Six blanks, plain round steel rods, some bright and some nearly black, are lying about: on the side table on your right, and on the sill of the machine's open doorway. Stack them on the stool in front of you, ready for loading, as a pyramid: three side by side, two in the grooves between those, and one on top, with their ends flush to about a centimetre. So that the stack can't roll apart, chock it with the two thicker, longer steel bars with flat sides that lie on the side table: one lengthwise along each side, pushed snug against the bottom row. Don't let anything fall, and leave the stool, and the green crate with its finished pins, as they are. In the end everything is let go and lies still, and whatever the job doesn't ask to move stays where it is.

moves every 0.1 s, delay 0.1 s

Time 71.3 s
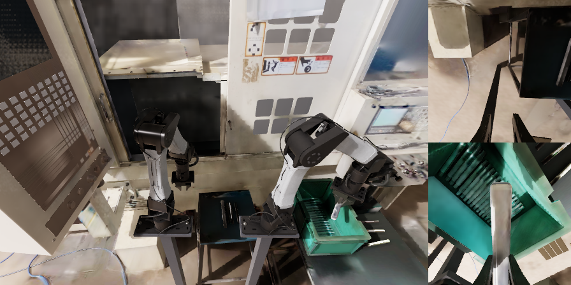C538 R608671368501600499580498439018 L453702411495600502600505508026

R463492527504491495490 L481485505502505495500
R462494527505491495490 L486486507503504495500
R462496527506490495490 L490487509504504496500
R462498527506490495490 L493487509504504496500
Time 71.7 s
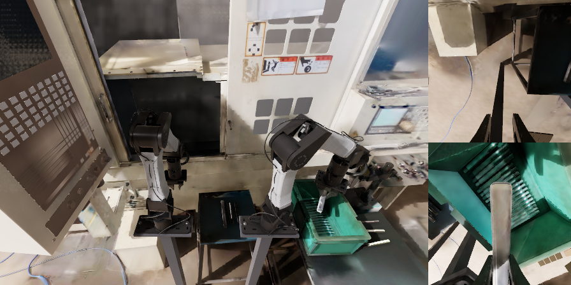C538 R598670376503600501585498448018 L447700410496600501600504507026

R462500526507490496490 L495488509504503496500
R462503526507490497490 L497488511505502496500
R462505524507490498490 L499489511505502496500
R463509524507490499490 L501490511505501496500
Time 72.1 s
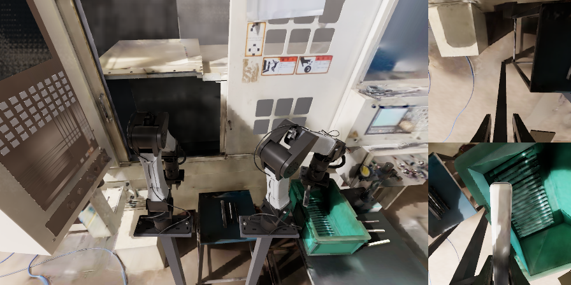C538 R586672384505600507591499459018 L445699409496600500600504505026

R463512523506491499490 L501490511504501496500
R463514522506491500490 L502490511504500497500
R463517519504492500490 L502490512505500497500
R465519518504493501490 L502491512505500497500
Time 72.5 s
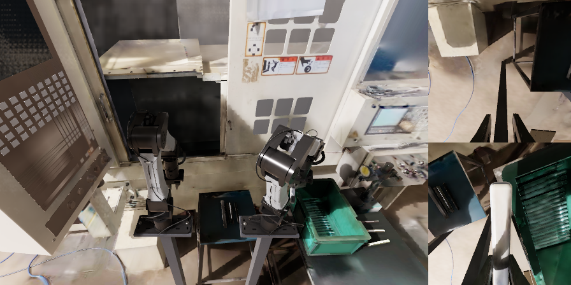C538 R575677392503599511596500471018 L445699409497600500600503504026

R466521516503494501490 L502491511505500497500
R467525514501494502490 L502491511505500497500
R467529512499495502490 L502491511505500497500
R468530510498495502490 L502491511505500497500
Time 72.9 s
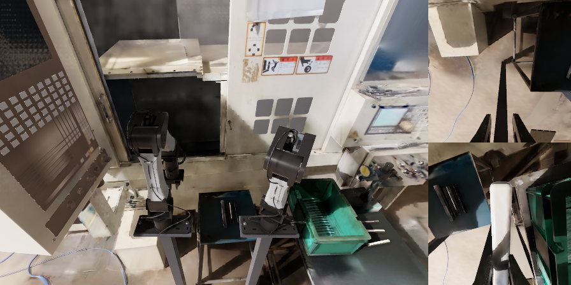C538 R565684399501599514598501481018 L445699409497600500600503504026

R470531509498496502490 L502491511504500497500
R472532507497496501490 L502491510504500497500
R473533506497496500490 L502491511505500497500
R474533504496497499490 L502491512505500497500
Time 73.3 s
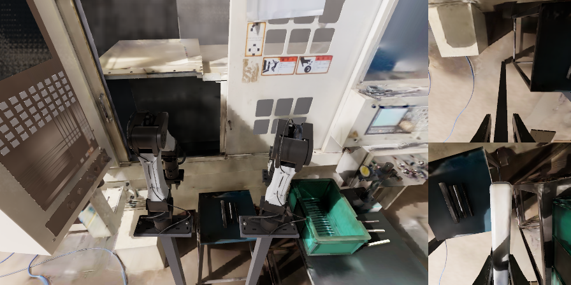C538 R555697405498599512599504488018 L445699409497600500600503504026

R476534503496497499490 L502491511505500497500
R478534502497497498490 L502491511505500497500
R479534501498497497490 L502491511504500497500
R480534501498497497490 L502491510504500497500
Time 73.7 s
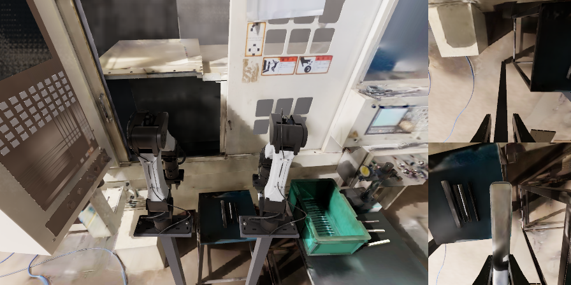C538 R548707409496599510600505493018 L445699409497600500600503504026

R481534500498497496490 L502491511505500497500
R482534501499497496490 L502491511505500497500
R483532506501497496490 L502491511505500497500
R484531511502497496490 L502491510505500497500
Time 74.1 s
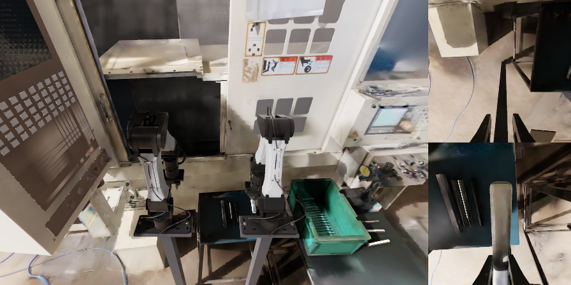C538 R541721409496600506600504497018 L445699409497600500600503504026

R485531511503496496490 L502491510504500497500
R486530510503496496490 L502491510504500497500
R489527506503497496490 L502491511505500497500
R492521504502498497490 L502491511505500497500
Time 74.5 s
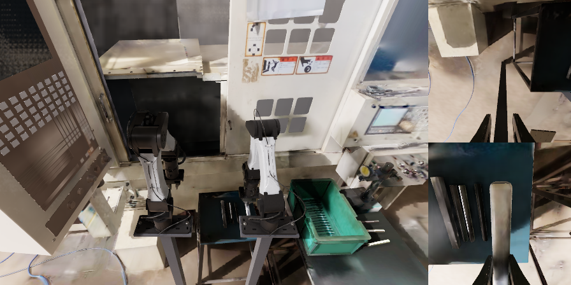C538 R535734412497600508600503502018 L445699409497600500600503504026

R495516503502498497490 L502491511505500497500
R497512504503498497490 L502491510504500497500
R497510504503498497490 L502491510504500497500
R498507503502498497490 L502491511505500497500
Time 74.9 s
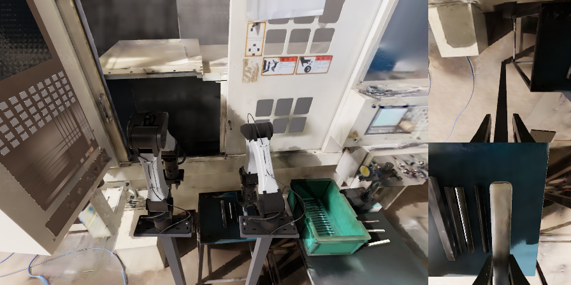C538 R533741413497600508600503503018 L445699409497600500600503504026

R498505502502498497490 L502491511505500497500
R498504503503498497490 L502491511505500497500
R499502503503498497490 L502491511505500497500
R500502502502498497490 L502491510504500497500
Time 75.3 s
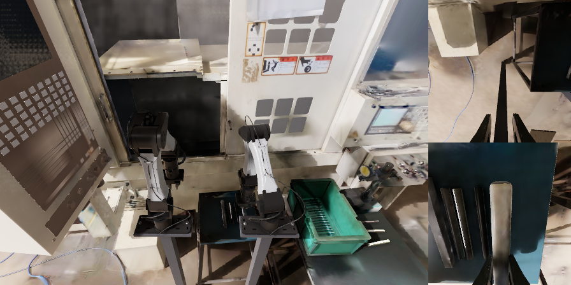C538 R532745413497600509600503504018 L445698410497600500600503504026

R500503501502498497490 L501492509504500497500
R500502502502498497490 L501493509504500497500
R500499502502498497490 L501493508503500497500
R500496502502498497490 L501494508503501497500
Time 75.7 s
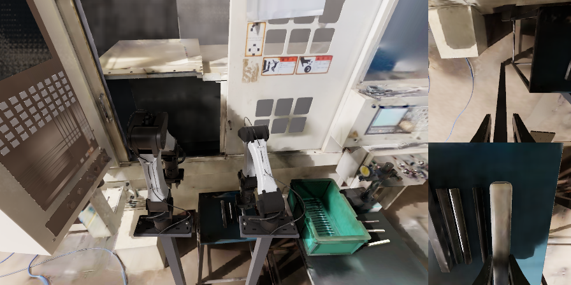C538 R532746413497600508600503504018 L445698410497600501600503505026

R500496502502498497490 L501494508503501498500
R500496502502498497490 L501494508503500498500
R500495502502498497490 L501494508503500498500
R500496501502498497490 L501494508503500498500
R500496501502498497490 L501494508503500498500
R500495501502498497490 L501494508503500498500
R500496501502498497490 L501494508503500498500
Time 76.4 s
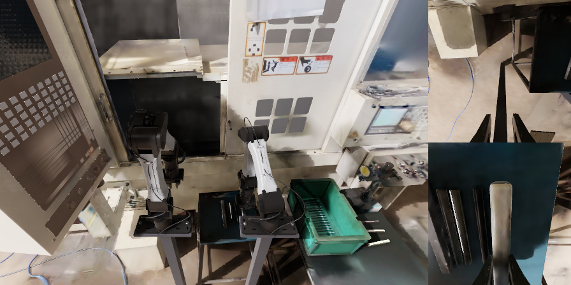C538 R532746413497600509600503504018 L445698410498600502600502504026

R500496501502498497490 L501495506503500498500
R500496501502498497490 L501496504
R500496501502498497490 L501498502
R500495501502498497490
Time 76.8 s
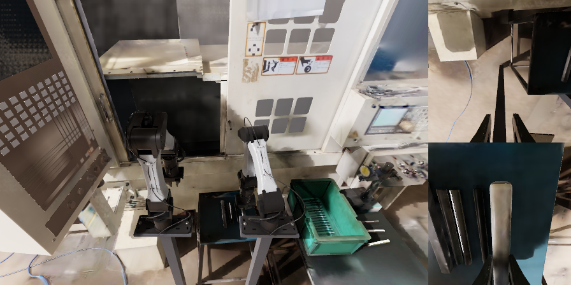C538 R532746413497600509600503504018 L445697412499600504600501505026

R501496500501499497490
R502496500
R502496500
R501496500
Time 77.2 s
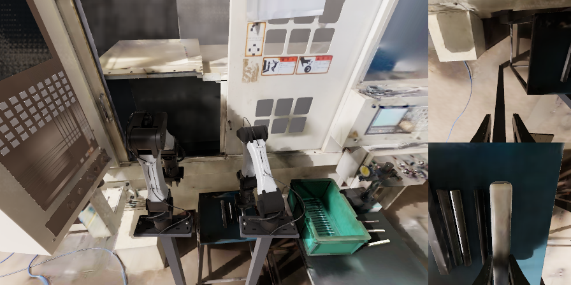C538 R532746413499600509600501505018 L446697412499600504600500504026

R501496500
R501496500
R501496500
R501496500
R501496500
R501496500
R500496499
R500496500
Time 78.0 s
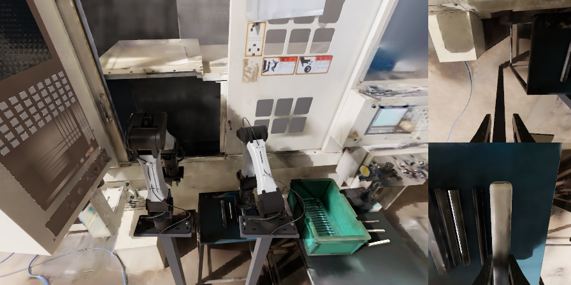C538 R532746413500600509600500505018 L446696412499600504600500504026

R499496503
R499496505
R499496505
R498504506
R497510507
R496515507502499500490
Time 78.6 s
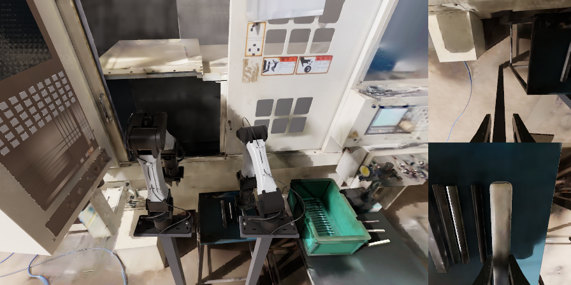C538 R532746412500600509600500505018 L446696412499600504600500504026

R497515504
R499516498
R500515496
R500516499
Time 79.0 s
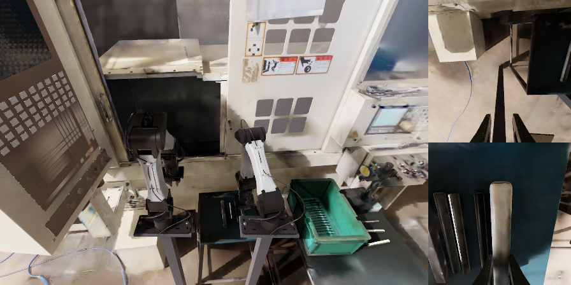C538 R531749414500599511600500506018 L446696412499600504600500504026

R499515500
R499513500
R499513499
R500513498
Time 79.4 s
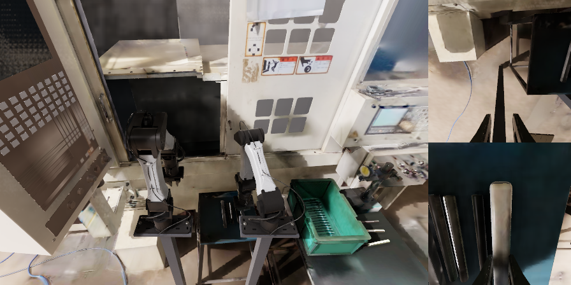C538 R531752414500599511600499506018 L446696412499600504600500504026

R500511498
R500509497
R500507498
R500507498
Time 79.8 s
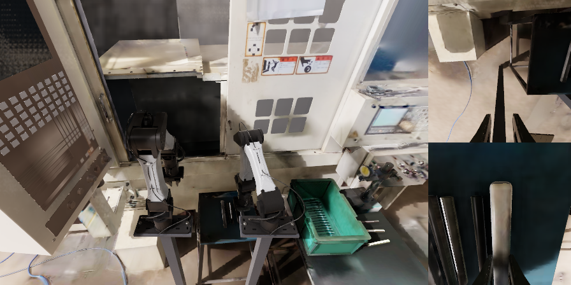C538 R531753414500599511600499506018 L446696412499600504600500504026

R501507498
R501507498
R501507498
R501507498
R501507498
R501506498
R500503498
R500501500
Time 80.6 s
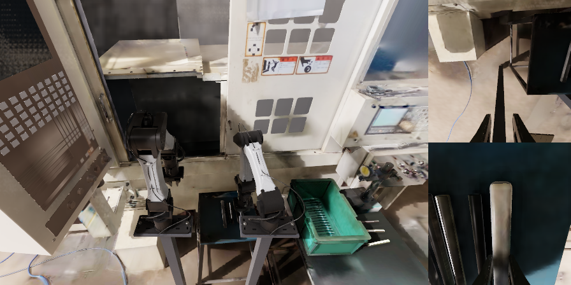C538 R531755414500600510600499506018 L446696412499600504600500504026

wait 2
R497501501
R495501500
R491501500
R489501498
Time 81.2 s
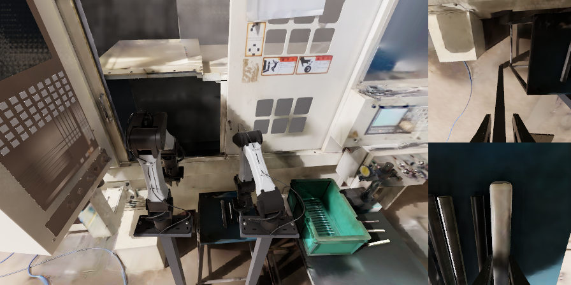C538 R530755414500599511600499507018 L446696412499600504600500504026

R488501498500500500490
R488501498
R488501497500501500490
R487501498
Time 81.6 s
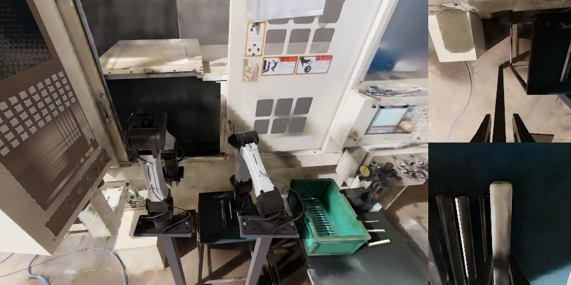C538 R526755414500599512600499508018 L446696412500600504600500504026

R488501497500501500490
R489501498
R493501497500502500490
R493501498
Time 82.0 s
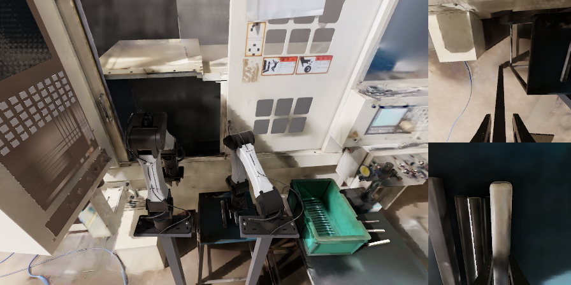C538 R522755414500599513600499508018 L446696412500600504600500504026

R492501498500501501490
R491501498
R491501498
R491501498501501501490
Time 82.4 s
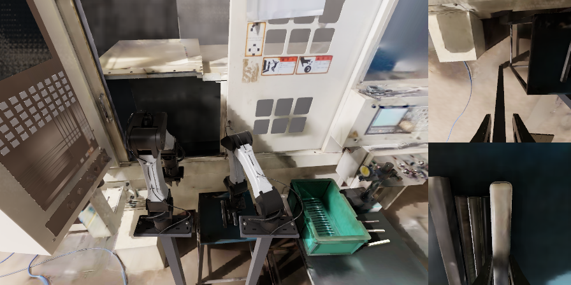C538 R520755414501599513600499507018 L446696412500600504600500504026

R493501499
R496501499
R497501499
R497501499
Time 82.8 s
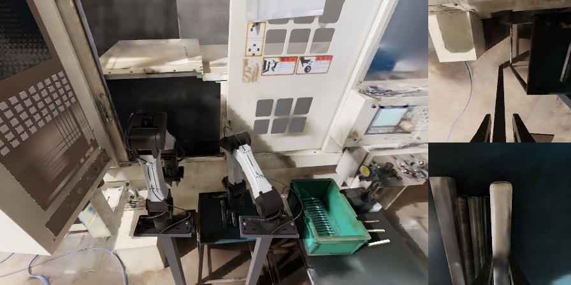C538 R519755414501599514600498507018 L446696412500600504600500504026

R497501499
R497501499
R497501499
R497501499
R498501499
R498501499
R498501499
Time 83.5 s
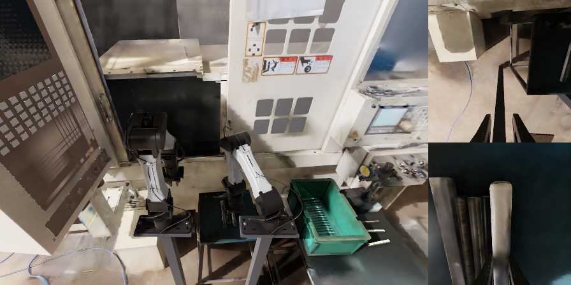C538 R519755414501599514600498506018 L446696412500600504600500504026

R498501499
R498501499
hold
hold
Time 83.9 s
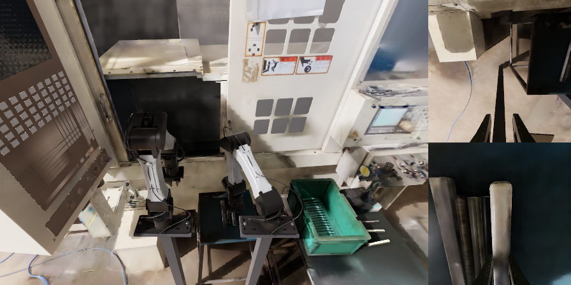C538 R519755414501599514600498506018 L446696412500600504600500504026

hold
hold
R499500499499499501521
R499500499499499500521
R499500499499499500516
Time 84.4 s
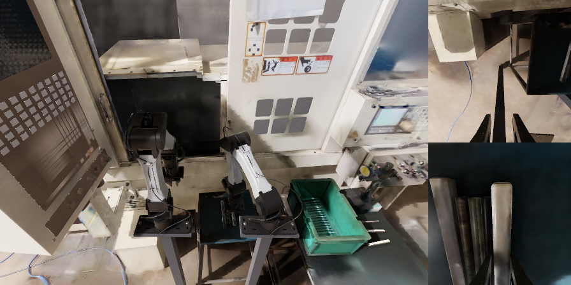C538 R518755414500599515600499506029 L446696412500600504600500504026

R502500498
R504500497
R505500497
R501491506501499500500
R496482515504499501500
R505466504500501500500
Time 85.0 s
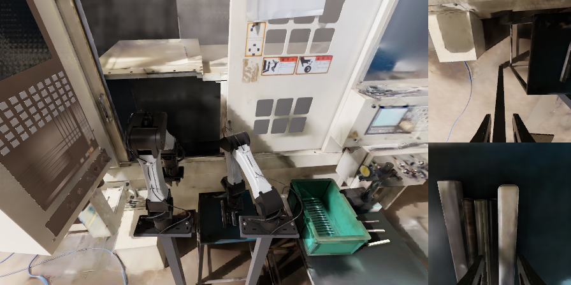C538 R517755414499599515600500506037 L446696412500600504600500504026

R515451492496503498500
R525439488495508499500
R532436491495512500500
R538436494496516501500
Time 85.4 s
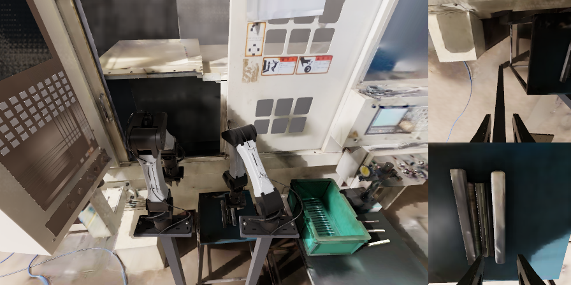C538 R521741410501600508600499502037 L446696412500600504600500504026

R540437495497517501500
R543440490497518501500
R545443487497518501500
R546445485499517501495
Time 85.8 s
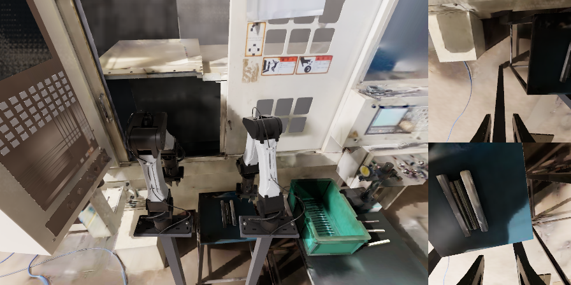C538 R534720407502600501598498481037 L446696412500600504600500504026

R547447484499516501495
R547448481500515501500
R548450481500515500500
R549451482502515500500
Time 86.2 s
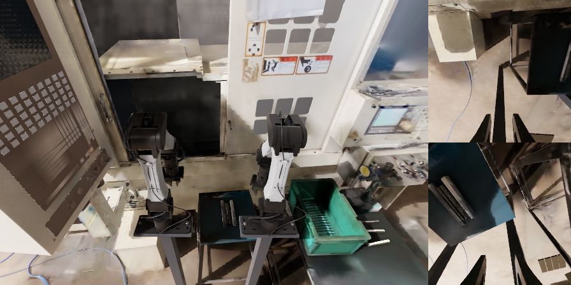C538 R549702400500600496591498458033 L446696412500600504600500504026

R550451484502515499500
R552453486504515498500
R553456484504514497500
R549464483503511497500
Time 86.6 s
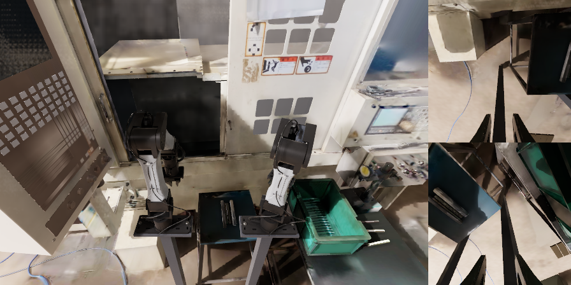C538 R567686392498600495576498435033 L446696412500600504600500504026

R544471484502509497500
R540476484501507497500
R540479482501508497500
R541482481500508498500
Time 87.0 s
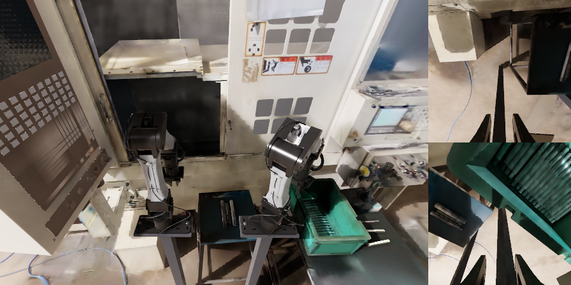C538 R578679388499600497567499425033 L446696412500600504600500504026

R540484479499508498500
R539487478499507499500
R540488477500507499500
R540490477500507499500
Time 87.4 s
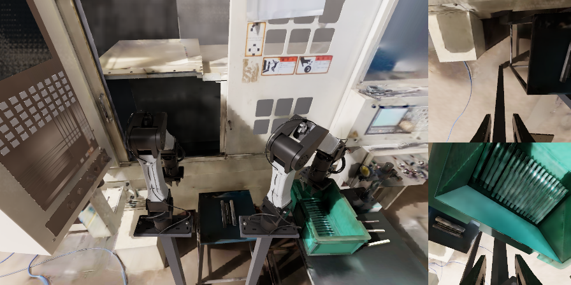C538 R593675382500600499554499416033 L446696412500600504600500504026

R540491478500507499500
R539492478501507499500
R539493478501507499500
R539495479501506499500
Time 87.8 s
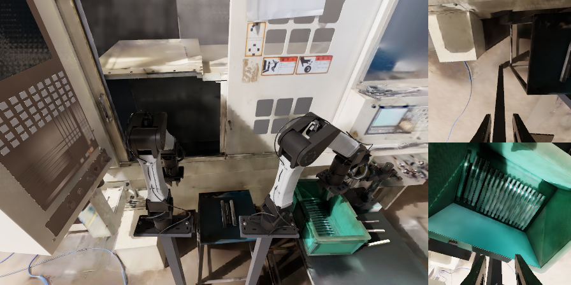C538 R605673376501600500545499411033 L446696412500600504600500504026

R539497480502506499500
R538498480502506499500
R539499481502505499500
R541501482502505498500
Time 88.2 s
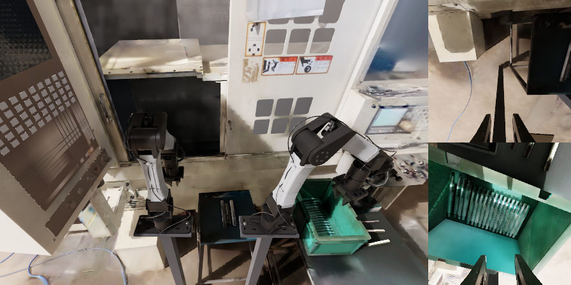C538 R618674371501600501536500407033 L446696412500600504600500504026

R541503482502504498500
R540506483502504498500
R541508484502503498500
R539510485502503499500
